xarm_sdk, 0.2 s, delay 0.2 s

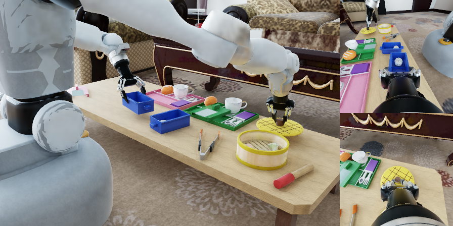R 684 -447 253, 48 11 -87, 22 -98 0, 27. L 481 104 256, -18 -68 -71, -97 24 1, 86. Camera -434 -880 733, 70 61 -37, 66 -75 1
right.set_servo_cartesian([683.8, -447.4, 252.7, 179.9, -29.7, 12.8])
right.set_gripper_position(231)
left.set_servo_cartesian([480.7, 103.9, 255.6, 179.5, -45.0, -103.7])
left.set_gripper_position(723)

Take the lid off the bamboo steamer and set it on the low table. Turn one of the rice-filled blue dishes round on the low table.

right.set_servo_cartesian([684.0, -448.1, 224.0, 180.0, -30.8, 12.7])
right.set_gripper_position(0)
left.set_servo_cartesian([479.5, 103.6, 226.9, 180.3, -44.9, -104.2])
left.set_gripper_position(380)
